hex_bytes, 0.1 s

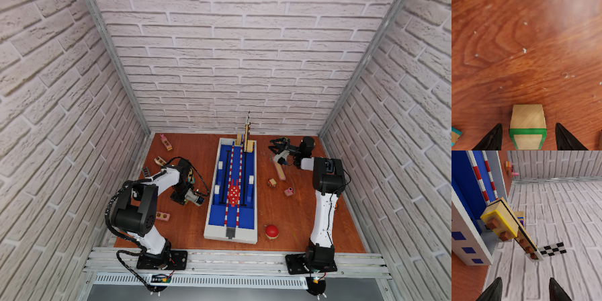R 257 760 659, -93 1 36, 1 -100 5, 44. L -198 861 385, 0 100 0, -41 0 -91, 53. Camera 890, 1 78 63, 100 -1 0

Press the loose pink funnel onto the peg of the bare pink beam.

80080080080080080081B8008008007F6801808765
